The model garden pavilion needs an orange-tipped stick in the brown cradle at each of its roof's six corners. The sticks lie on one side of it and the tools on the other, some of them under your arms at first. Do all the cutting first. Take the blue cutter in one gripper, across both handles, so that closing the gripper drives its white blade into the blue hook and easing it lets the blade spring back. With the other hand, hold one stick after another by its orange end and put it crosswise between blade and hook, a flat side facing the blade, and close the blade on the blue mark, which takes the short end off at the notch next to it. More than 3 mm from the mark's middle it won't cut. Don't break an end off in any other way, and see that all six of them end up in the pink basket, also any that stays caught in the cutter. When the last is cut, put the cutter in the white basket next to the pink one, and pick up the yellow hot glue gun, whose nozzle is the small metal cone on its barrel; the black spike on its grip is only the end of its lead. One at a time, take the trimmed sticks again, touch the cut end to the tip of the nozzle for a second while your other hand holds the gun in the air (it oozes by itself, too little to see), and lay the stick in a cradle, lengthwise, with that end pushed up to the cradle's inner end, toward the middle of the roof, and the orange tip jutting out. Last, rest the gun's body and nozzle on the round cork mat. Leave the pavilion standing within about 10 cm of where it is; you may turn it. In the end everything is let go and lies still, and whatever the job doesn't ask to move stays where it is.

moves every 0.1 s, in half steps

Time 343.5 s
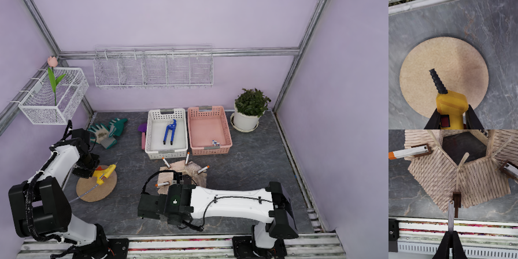C550 R481682309492594534600508502006 L381699356478597512520492598029

R514516506499504490495 L452532466484478507490
R514516506499504490495 L461532466483482506490
R514516506499504490495 L469530469483486503490
R514512506499504490495 L473532467482488501490
R516510507500504492495 L473532467480488503490
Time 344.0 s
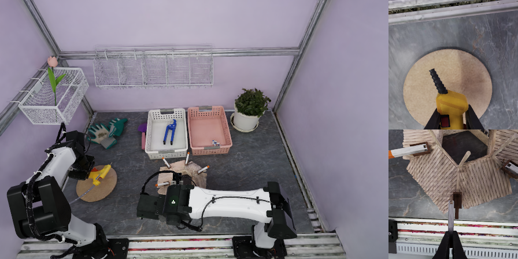C550 R481683309493594534600507502006 L376700355476596512513491599029

R516510507500504492495 L475534466480488503490
R517508506500504492495 L473534464479488501490
R516508504500504492495 L472536463479488501490
R516508504499502493495 L478534466479488501490
R513506502500502494495 L483530469479492501490
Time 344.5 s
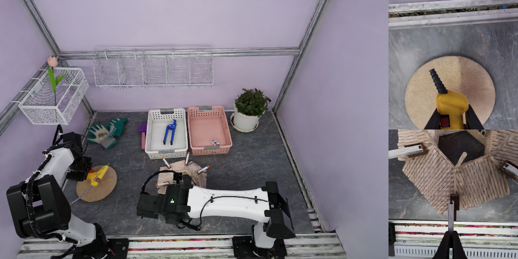C550 R482683309496594534600505500006 L373701354474596511508491599029

R510504501 L487528470480494500490
R507504499 L487528470480494500490
R506504500 L489526469480494500490
R504502499 L490528470480496500490
L493522473482496501490
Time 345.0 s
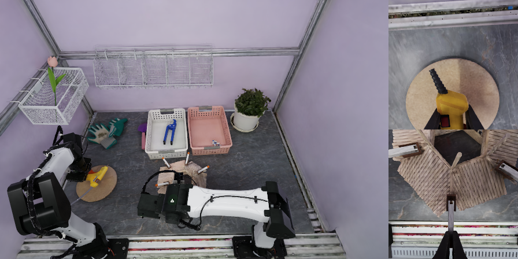C550 R483684309497594534600503499006 L372703353474596508506493600029

L497514477486498500490
L499506484492498500490
L500502492
L500500494
hold
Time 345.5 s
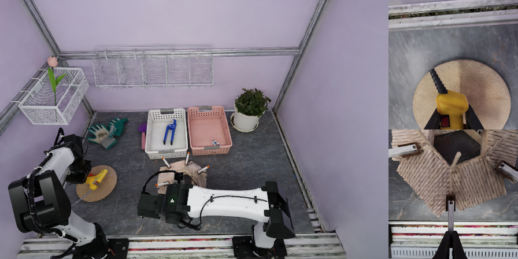C550 R483684309497594534600503499006 L371705350474596502505499600029

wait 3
R500506500500500497495
R500512500
R499516501500500494495
R497520500499500493495
R493518501499500493495
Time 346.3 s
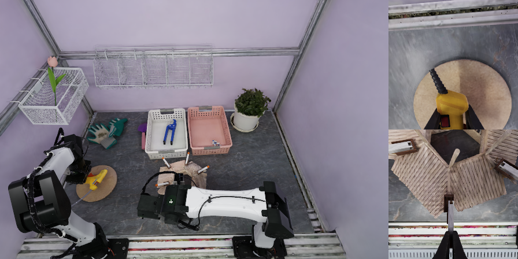C550 R484686309500594534600500499006 L371705350474596502505500600029

R494518500499500493495
R494510500
R494510497
R494510500
R494510503
R493512504
R494512506
